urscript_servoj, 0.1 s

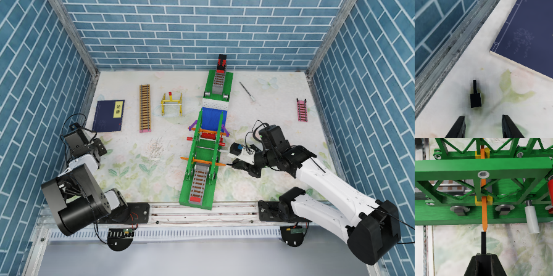R joints 30 50 30 -37 -32 -38, 149 -115 127, 14 70 -71, 98 -20 -1, 13. L joints 31 69 20 3 0 0, 256 459 59, 60 36 -72, 52 -86 0, 38. Camera -171 13 890, 49 -3 -87, -1 -100 2
servoj([0.5254, 0.8706, 0.5323, -0.6377, -0.5552, -0.6634]) # right
rq_move(218) # right
servoj([0.5402, 1.2062, 0.3482, 0.0532, 0.0000, -0.0040]) # left
rq_move(149) # left

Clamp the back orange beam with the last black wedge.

servoj([0.5269, 0.8733, 0.5358, -0.6354, -0.5655, -0.6654]) # right
rq_move(255) # right
servoj([0.5078, 1.2356, 0.3387, 0.1289, -0.0989, -0.0858]) # left
rq_move(150) # left
